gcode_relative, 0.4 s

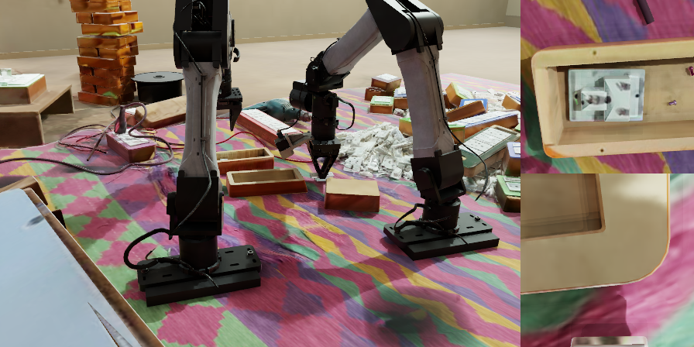R 319 -125 23, -2 -1 -100, 98 -22 -2, 24. L 441 99 122, 17 -3 -99, -7 -100 2, 52. Camera -664 317 462, 89 -26 -38, -28 -96 0

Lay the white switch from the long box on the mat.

T1 G91 G1 X-0.5 Y-0.7 Z-0.4 A-0.1 B-0.2 C0.1 S47.1
T2 G91 G1 X0.1 Y0.2 Z0.9 A0.0 B0.0 C0.0 S51.1
